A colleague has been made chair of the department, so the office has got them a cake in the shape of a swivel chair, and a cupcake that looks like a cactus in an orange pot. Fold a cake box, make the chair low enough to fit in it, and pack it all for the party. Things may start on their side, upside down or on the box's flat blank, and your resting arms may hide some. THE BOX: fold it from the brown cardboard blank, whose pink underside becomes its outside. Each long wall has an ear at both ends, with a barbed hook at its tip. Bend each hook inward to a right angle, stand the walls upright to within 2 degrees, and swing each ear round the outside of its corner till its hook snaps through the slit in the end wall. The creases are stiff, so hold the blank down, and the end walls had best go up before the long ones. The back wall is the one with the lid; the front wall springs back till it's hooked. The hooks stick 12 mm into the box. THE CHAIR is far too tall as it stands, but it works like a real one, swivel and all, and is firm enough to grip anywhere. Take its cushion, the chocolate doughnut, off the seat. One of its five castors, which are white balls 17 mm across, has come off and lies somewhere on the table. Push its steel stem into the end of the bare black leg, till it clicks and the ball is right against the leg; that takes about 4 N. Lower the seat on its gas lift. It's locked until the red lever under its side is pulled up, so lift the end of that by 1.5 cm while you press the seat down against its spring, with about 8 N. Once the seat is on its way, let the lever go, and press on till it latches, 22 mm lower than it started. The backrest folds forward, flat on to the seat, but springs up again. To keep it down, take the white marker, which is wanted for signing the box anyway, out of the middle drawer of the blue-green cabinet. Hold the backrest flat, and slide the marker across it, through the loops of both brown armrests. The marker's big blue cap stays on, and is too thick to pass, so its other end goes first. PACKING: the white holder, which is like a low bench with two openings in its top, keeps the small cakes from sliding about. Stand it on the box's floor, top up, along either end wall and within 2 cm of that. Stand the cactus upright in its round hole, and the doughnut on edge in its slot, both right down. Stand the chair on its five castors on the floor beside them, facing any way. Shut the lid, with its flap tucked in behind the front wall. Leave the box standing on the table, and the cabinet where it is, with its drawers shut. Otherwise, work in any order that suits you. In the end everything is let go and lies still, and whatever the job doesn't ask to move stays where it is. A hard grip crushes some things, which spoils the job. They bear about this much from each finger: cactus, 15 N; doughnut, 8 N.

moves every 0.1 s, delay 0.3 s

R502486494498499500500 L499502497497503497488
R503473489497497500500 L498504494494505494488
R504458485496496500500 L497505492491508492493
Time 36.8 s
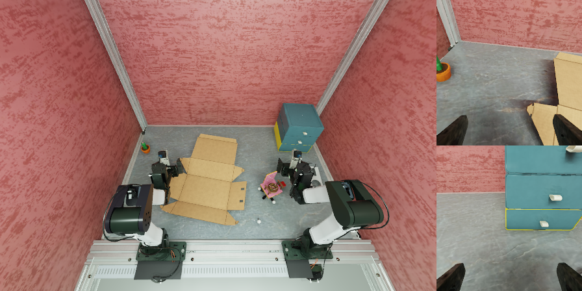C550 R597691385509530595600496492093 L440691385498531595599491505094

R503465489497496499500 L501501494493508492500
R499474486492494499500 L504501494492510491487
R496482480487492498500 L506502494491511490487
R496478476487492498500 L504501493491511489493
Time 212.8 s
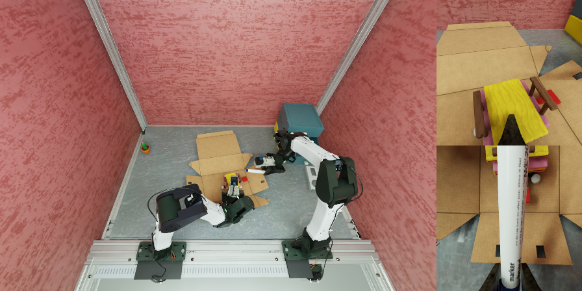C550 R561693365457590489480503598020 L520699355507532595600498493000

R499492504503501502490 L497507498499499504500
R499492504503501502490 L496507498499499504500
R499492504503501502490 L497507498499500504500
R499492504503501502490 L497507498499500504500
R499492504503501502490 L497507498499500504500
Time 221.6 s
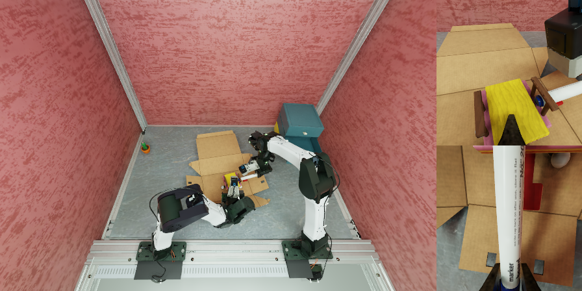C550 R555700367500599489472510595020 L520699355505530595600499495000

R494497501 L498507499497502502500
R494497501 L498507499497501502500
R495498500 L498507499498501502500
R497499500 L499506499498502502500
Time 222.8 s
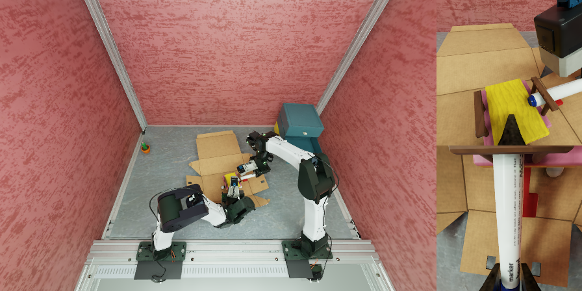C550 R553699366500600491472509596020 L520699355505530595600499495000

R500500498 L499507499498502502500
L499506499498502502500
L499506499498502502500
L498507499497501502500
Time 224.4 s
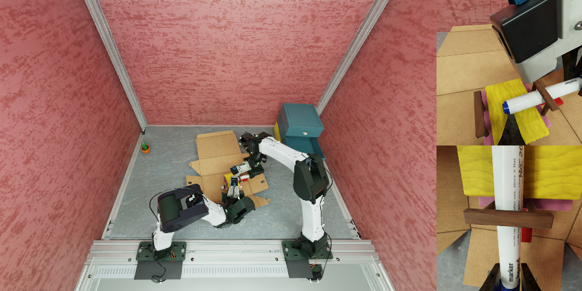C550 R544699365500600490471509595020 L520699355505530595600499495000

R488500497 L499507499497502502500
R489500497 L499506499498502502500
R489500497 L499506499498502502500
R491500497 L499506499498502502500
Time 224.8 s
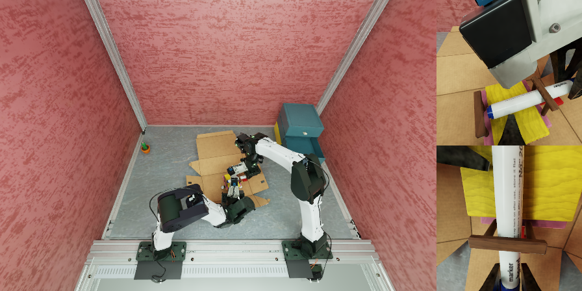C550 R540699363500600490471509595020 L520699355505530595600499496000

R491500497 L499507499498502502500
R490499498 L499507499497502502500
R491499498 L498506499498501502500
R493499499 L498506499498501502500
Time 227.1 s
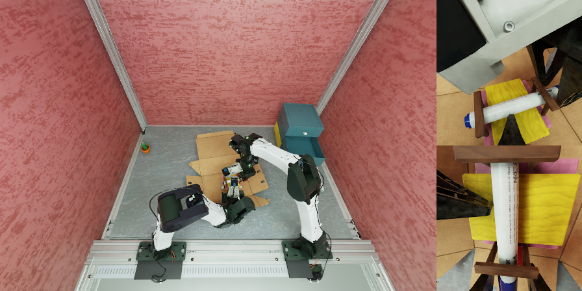C550 R534698362499599490472509596033 L520699355504530595600499496000

R504471499501502500500 L502495492
R507468496 L504489485
R515478487502508502500 L504482475499500500514
R521482482505513506500 L504475467499500499507
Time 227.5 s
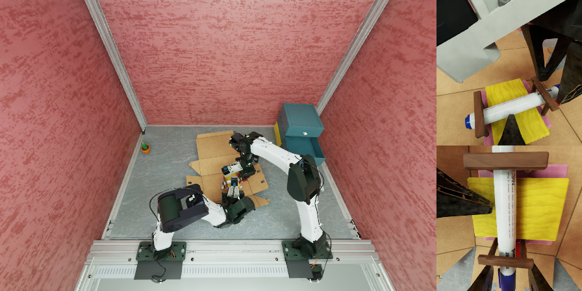C550 R533695363498600491472508596035 L520699355504530595600499496000

R524486481509517509500 L494469465499498497516
R520488487513518512500 L484461468500495495510
R512492499513516511500 L482461478502493493508
R511496503513516511500 L472466495503493493508
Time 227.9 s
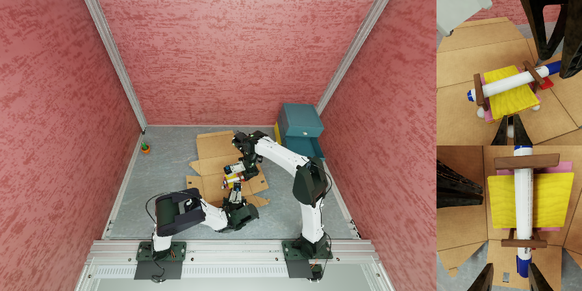C550 R536691359497599490476509597035 L521699348506534594600505492009

R512497505513516511500 L463474509504493494508
R513497504512515511500 L462477514504494494500
R515494506513515511500 L463478519504495493507
R514493509513515511500 L469479521503498492507
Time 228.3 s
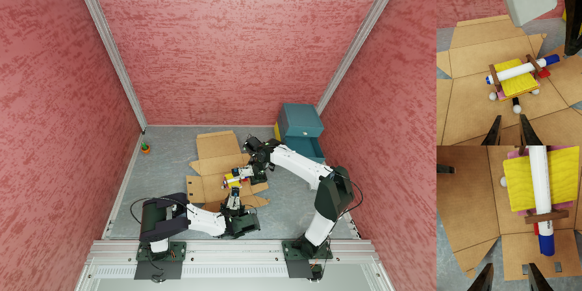C550 R543689352488599500493499600035 L516694338505538592600505492023

R518495508513515511500 L468480523503499491500
R513495509511511508500 L482480518504500491500
R514495511511511509500 L485479518504501491507
R515495513511512509500 L483479519504502491507
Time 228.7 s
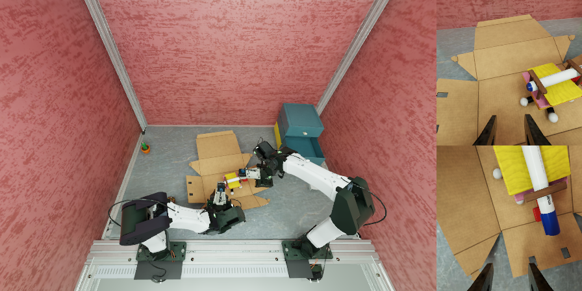C550 R549689350481598510507492599035 L500693343499539592600507498032

R522496512512514510500 L472479523504501491500
R516494511511511508500 L482478519505501491500
R516493512511510508505 L485478519505503492508
R517494513512511508505 L484479520505504493508
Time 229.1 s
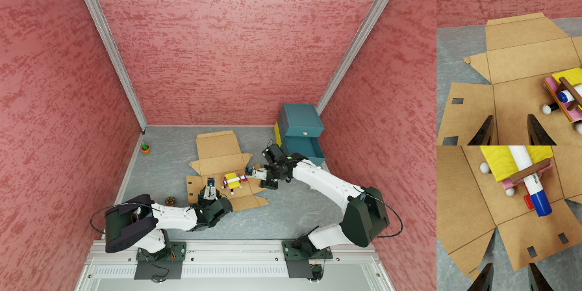C550 R554689350476595518519486597035 L490693348498540591600507500039

R523496512512513509500 L472479523505502493500
R518495511511510507500 L483477519506502492500
R517493513511510508500 L485477519507504493507
R518494514512511508500 L483477521507505493507
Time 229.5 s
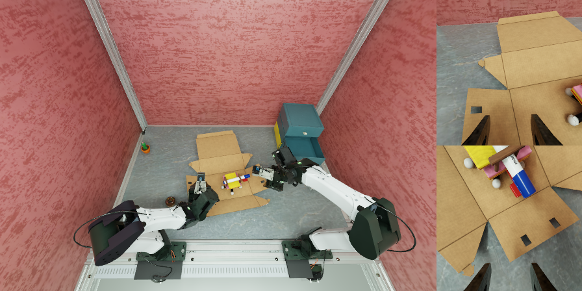C550 R560689351472592527531482593039 L480693354497543590600506501046

R524496512512513509500 L472477524507503494500
R518494511511510507500 L483475520509503494500
R517492512512510507500 L487474520509505494507
R518493513513510508500 L484475522509506495507
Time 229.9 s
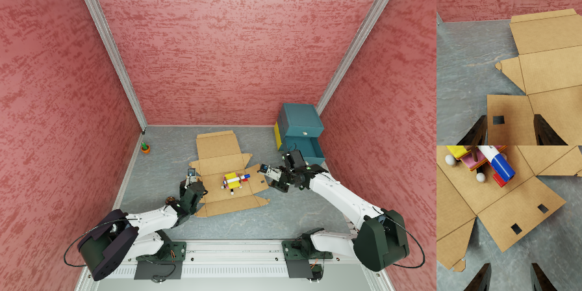C550 R567689352470589535542479588039 L469694359495545589600505503053

R524495512513512508500 L472473527510504495500
R519493511512510507500 L482472522511504495500
R517492512513509507500 L486472522511506496507
R519491512513510507500 L484473524511507497507
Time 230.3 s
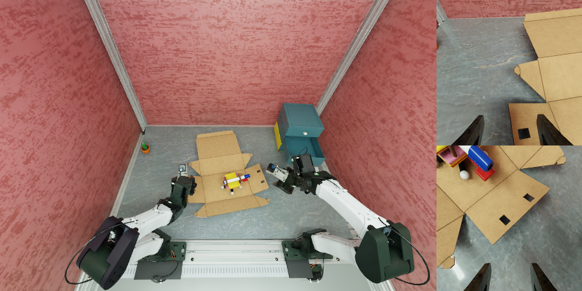C550 R573689353469584544553477582039 L459695363495548588600503504059

R525493512513513508500 L472473529511504498500
R519492512512510506500 L481468527513504498500
R519492512513509506500 L485463531514506499500
R521492512513510506500 L483462536515506500500
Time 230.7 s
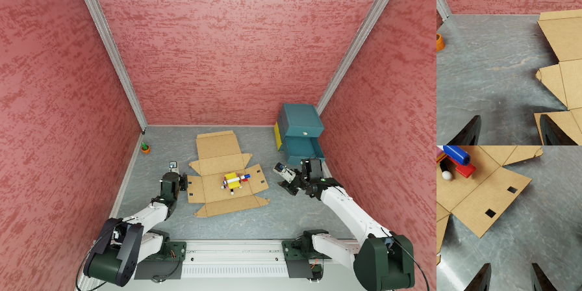C550 R579689353469580552563476574039 L449697367495551586600501505066

R526492511514512507500 L472464540515504500500
R519491510513509505500 L480464533515504501500
R518490511513509505500 L482465534515505502500
R521490511514510505500 L479466538516505502500
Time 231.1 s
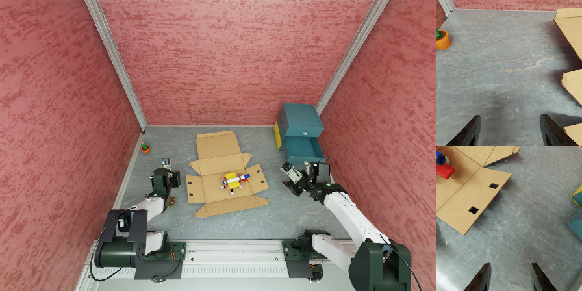C550 R585689354470575559571476566039 L442698371497553585600499504066

R527491511514513506500 L470469543515503503500
R521491510512510504500 L476467536515502503500
R520489511513509504500 L478465536515503504500
R522488511514510505500 L475466538515504504500
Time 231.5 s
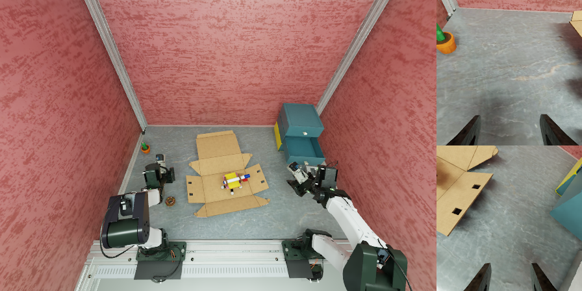C550 R592689356473569568581477555039 L433700378498554584600497504066

R528490510515512506500 L467471542514503504500
R522490509513510504500 L473471534513502505500
R519488511514509503500 L475471534513503505500
R520487512514510503500 L472471536513503505500
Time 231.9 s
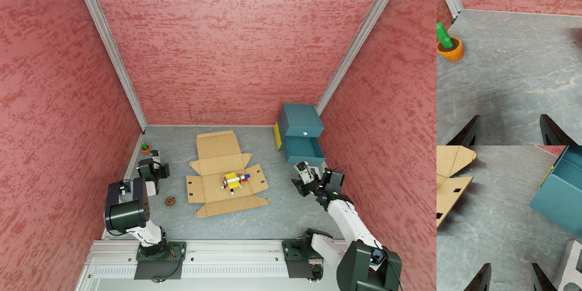C550 R597689357476564573586479546039 L426701385499554584600496504066

R524489512514512504500 L465474541512502505500
R521490510512510503500 L471473532512501505500
R519490513512510503500 L473474531511502505500
R519490515513512504500 L472476532510502505500
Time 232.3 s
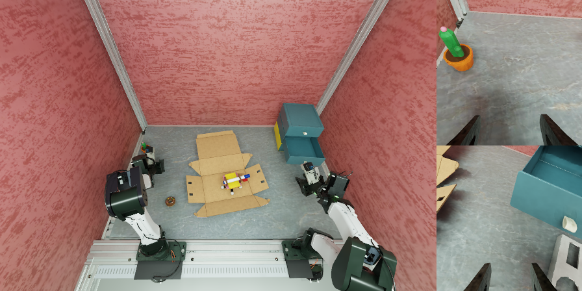C550 R604689358481557580593483534039 L416704393499553585600495504066

R521491516514514505500 L465479538509502505500
R519490513513512503500 L470478530509501505500
R520486516514514502500 L471479529508501505500
R521484520515515501500 L471480530507502505500
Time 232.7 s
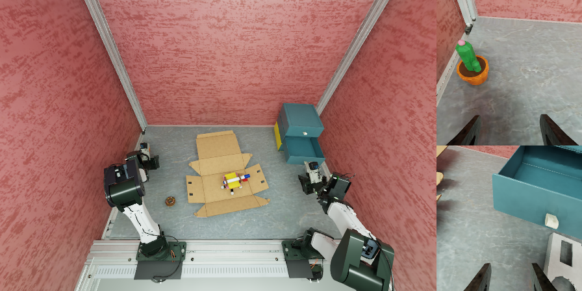C550 R608689361485551584596488524039 L408705401498552585600496505066

R521487522515517502500 L465481536507502505500
R517487517513514501500 L470480528508501505500
R519484521516518503500 L483478517508501504500
R522481526518521504500 L494477510507502504500
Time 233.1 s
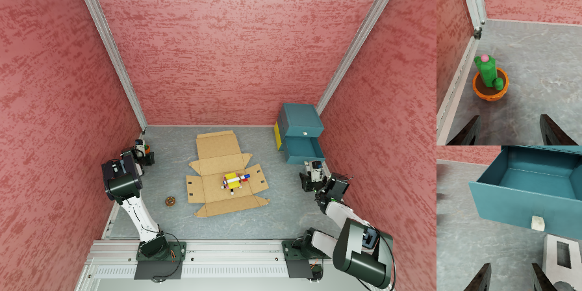C550 R611691365490546588599494514039 L399707408498552585600496505066

R520483528516518503500 L496474510508502504500
R519479526514514500500 L495474511508502505500
R518472526514511497500 L495472512509502505500
R516468529514508496500 L495472512509502505500
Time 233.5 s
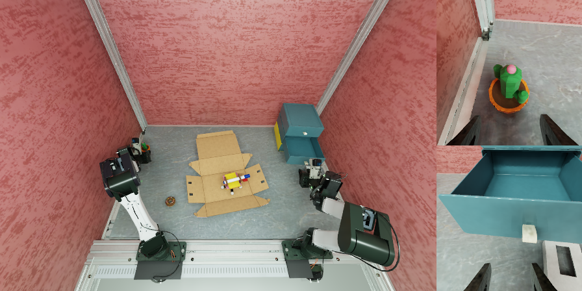C550 R613693371498542591600500502039 L394709411498553585600496506066

R515472536512507496500 L495472513509501505500
R515477541511506496500 L494471513509501505500
R514479547510506496500 L494471513509501505500
R514478548510505496500 L493471512510501505500
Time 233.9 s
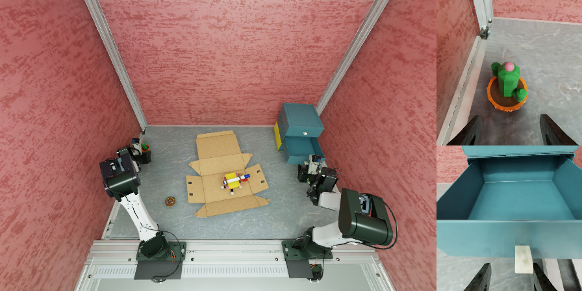C550 R614693378502539592600503497039 L395709411498554584600495505066

R513477535510505496500 L493471513510501506500
R513478534509505496500 L494471513510501506500
R512480535508505497500 L494471513510501506500
R512482532507505497500 L493471513510501506500
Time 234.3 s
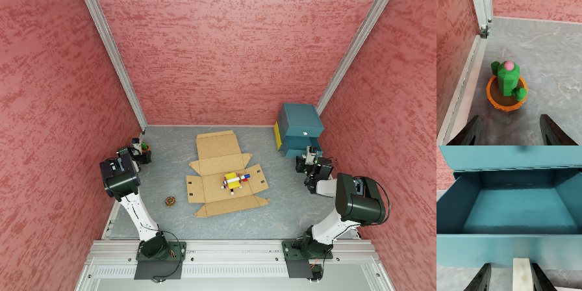C550 R616692392503537593600502496039 L395709411498554584600495505066

R511484530507505497500 L493471513510501506500
R511486525506505497500 L493471513510501506500
R511488525506505497500 L494471513510501506500
R511488522505505498500 L493471513510501506500
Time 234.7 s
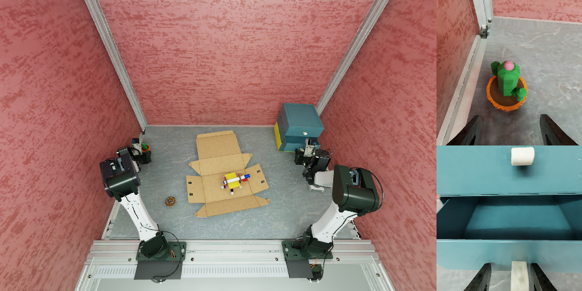C550 R617690402503535594600502496039 L395709411498554584600495505066

R510488514505505498500 L494472512509501505500
R510488512505505498500 L494472512509501505500
R510489511505505498500 L495473512509501505500
R510489513505505497500 L495474511509501505500
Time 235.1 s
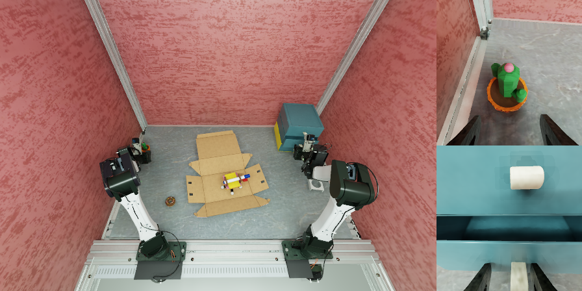C550 R618690409503534594600502496039 L394709411498554584600496505066

R510489510505505497500 L495474511509501505500
R510489509505505497500 L495474511509501505500
R510489510505505497500 L495474511508501504500
R510489512505505498500 L495475511508501504500
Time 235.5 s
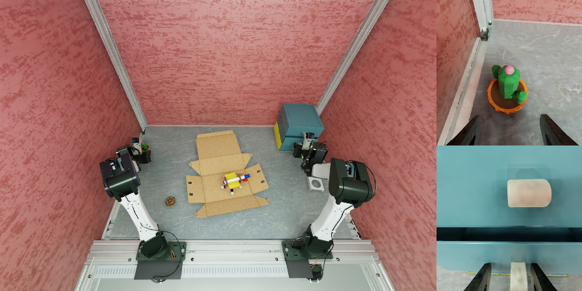C550 R618690412503534594600502496039 L394708411498553585600496505066

R509489510505505498500 L495476509508501504500
R509489506505505498500 L496479507507501504500
R509489504505505497500 L497481507506500503500
R509489503505505497500 L497481506506500503500
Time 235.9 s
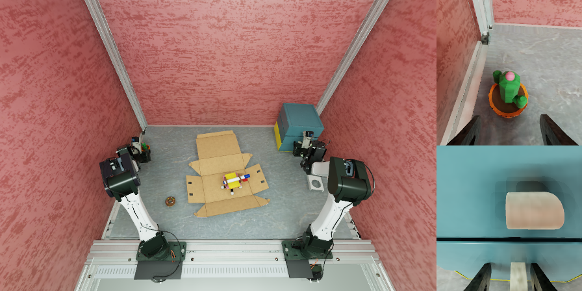C550 R618690415503534594600502496039 L394707412498552586600497504066

R509489503505505497500 L496482506506500503500
R509489503505505497500 L496482506506500503500
R509489503505504497500 L497482506506500503500
R509489503505504498500 L497482506505500503500
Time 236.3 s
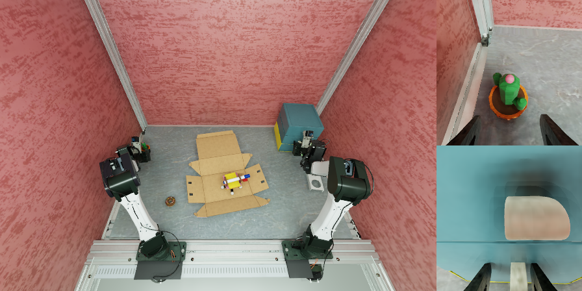C550 R618690415504535594600502496039 L394706412498551586600497504066

R509489503505504498500 L497483506505500503500
R509488503506504498500 L496483505505500503500
R509488503506504497500 L496483505505500503500
R509488503506504497500 L496483505505500503500
R509488503506504497500 L497483506505500503500
R509488503506504497500 L497483506505500503500
R509488503506504497500 L497483505505500503500
R508488503506504498500 L497483505505500503500
R507489503505503498500 L497483505505500503500
R506491502504503498500 L497484505505500503500
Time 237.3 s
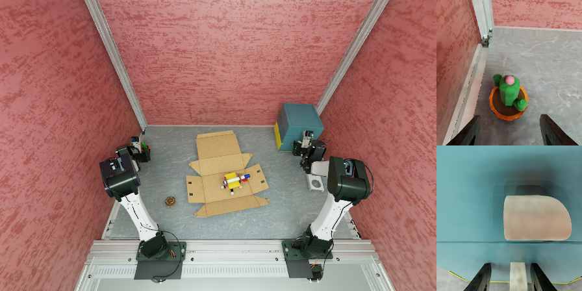C550 R618690415504535594600501495039 L394706413498551586600497504066

R505491502504502499500 L497484505505500503500
R505491502504502499500 L497485504504500502500
R504491502504501499500 L498486504504500502500
R503491502504501499500 L498487504503500502500
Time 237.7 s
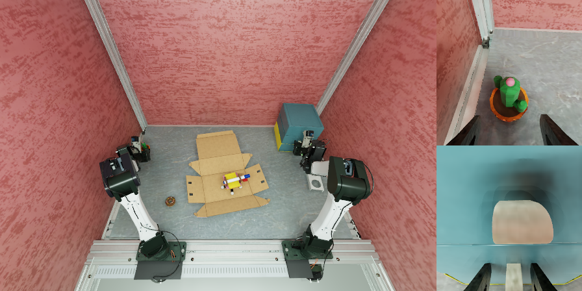C550 R619689416506534594600501493039 L394706413498550587600498504066

R503491502504501499500 L498487504503500502500
R503491502504501499500 L498487504503500502500
R504491502504501499500 L498487503503500502500
R504491502504501499500 L498487503503500502500
R503492502504501499500 L498488503503500501500
R502491502504501499500 L498488503503500501500
R502492489504501499500 L498488503503500501500
R502492475503502499500 L498488503503500501500
R504497461502502499513 L499488503503500501500
R507496455501502499513 L499489502503500501500
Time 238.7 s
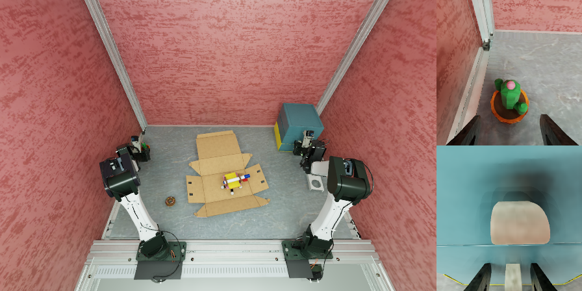C550 R619689416507533594600500493039 L394705413498549587600498504066

R509489467503501499507 L499490502
R510493469502500499519 L499491501
R509499468500499499519 L499491501
R509506461498499499510 L499492501
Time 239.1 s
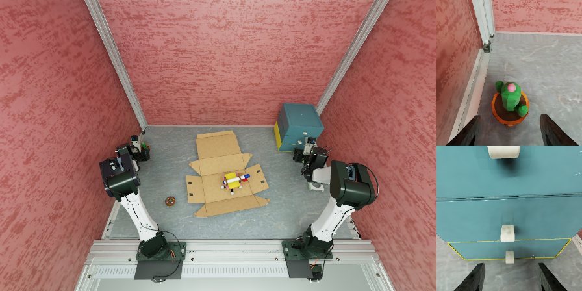C550 R620693404509535593599501490052 L393704414497548587600499504066

R509508459497499499515 L499492501
R509507460497498499515 L499492501
R508507462497497499508 L499492501
R508508461497497499508 L499492501
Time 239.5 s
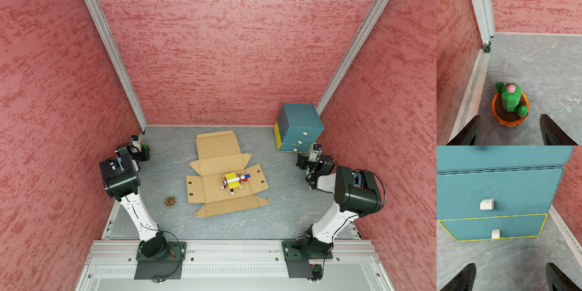C550 R625695394512538592599501487074 L393704414497548588600499504066

R506511460496497499508 L499492501
R504511462496496500500 L499494500
R501507473497496500500 L499497500
R499506477497496500500
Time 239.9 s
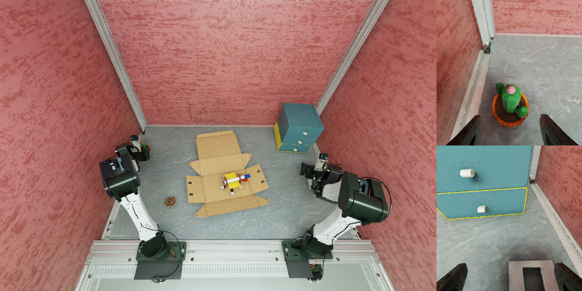C550 R630700381514543589599500484090 L393703414497547588600499503066

R497507478497496500500
R497509477496496501500
R497509479496496501500
R495507482497496501500
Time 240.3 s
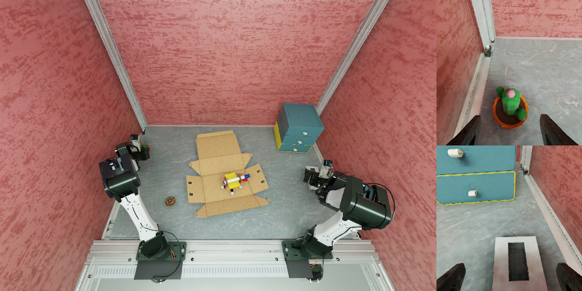C550 R634702373515545588599499484093 L393702414497546588600500503066

R493506484497496501500
R493506485497497501500
R494505486498497502500
R495506486498497502500
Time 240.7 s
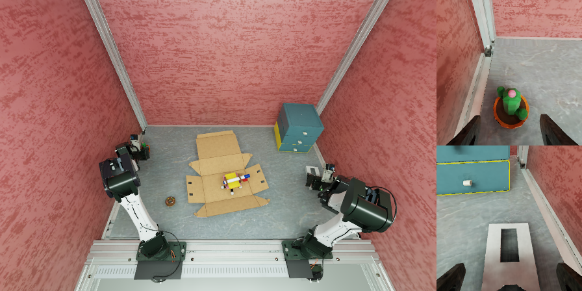C550 R636704369515547587599498484093 L393702414497546588600500503066

R495506486498497502500
R493505489498497502500
R491504491498497502500
R491503493498497502500
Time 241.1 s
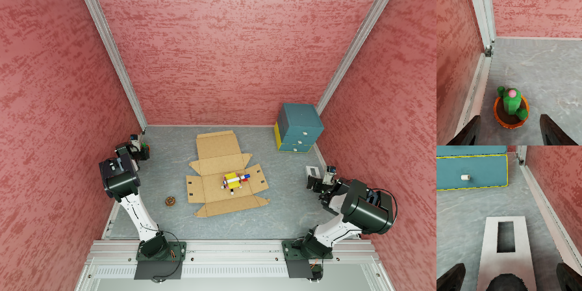C550 R636705366515548586599498484093 L393702414497546588600500503066

R491503493499497502500
R491503494499497502500
R492503494499497502500
R492502494499497501500
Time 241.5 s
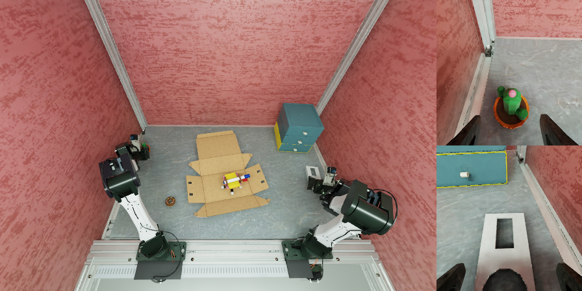C550 R637705365515549586599498484093 L393702414497546588600500503066

R492502494499497501500
R493502494499498501500
R493502494499498502500
R493502494499498502500
R493502494499498502500
R493502494499498502500
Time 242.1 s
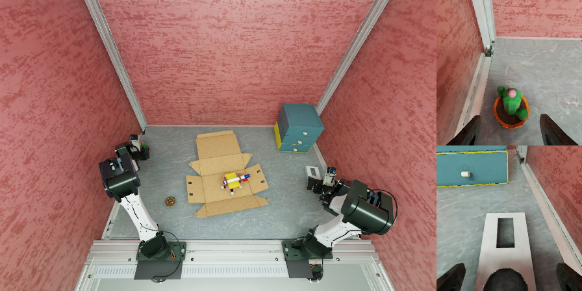C550 R636705365514549586599498485093 L393702414497546589600500503066

R493502494499498502500
R493502495
R495502496
R497502498
R498501499
hold
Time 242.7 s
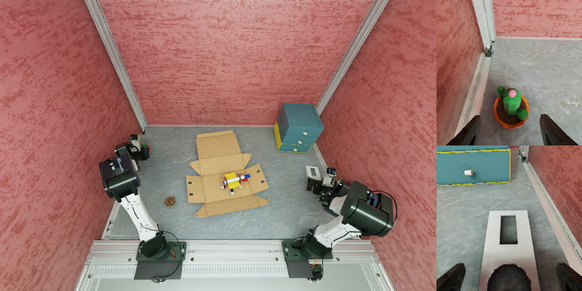C550 R635705364513549586599499485093 L393702414497546589600500504066

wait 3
R499506500493499501500
R499512500487499502500
R501510501488500501500
R503510502489501500500
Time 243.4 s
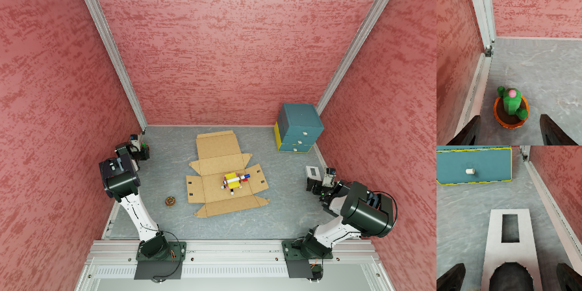C550 R634706363512550586599500486093 L393702414497546589600500504066

R501513501490501500500
R502513501490501500500
R503512503493501500500
R504514504495501500500
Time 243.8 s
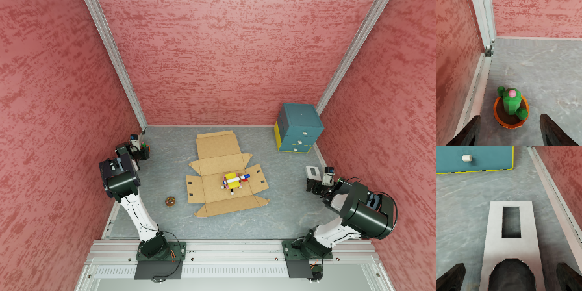C550 R634708363510558581599501487093 L393702414497546589600500504066

R503515504496501500500
R503511505
R505503506
R506499507501501496500
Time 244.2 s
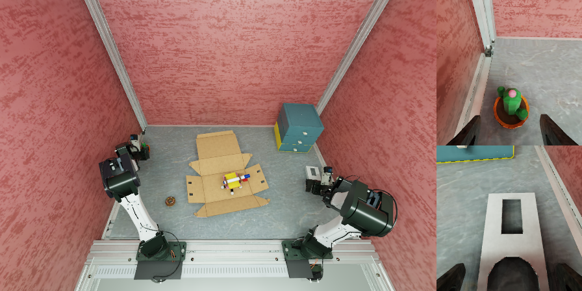C550 R634712363509563577599502487093 L393702414497546589600500504066

R506498507501501496500
R506498507501501497500
R505499507
R505499507
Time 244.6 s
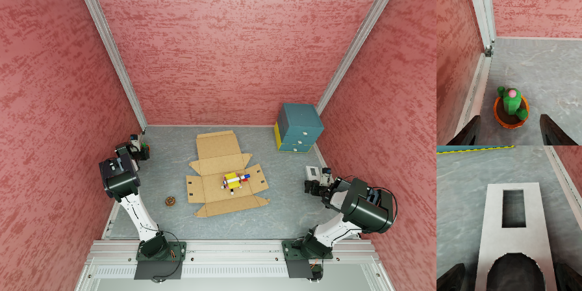C550 R634714363508565576599502487093 L393702414497546589600500504066

R505499507
R505499506
R505499506
R504499506
R504499505
R504499505
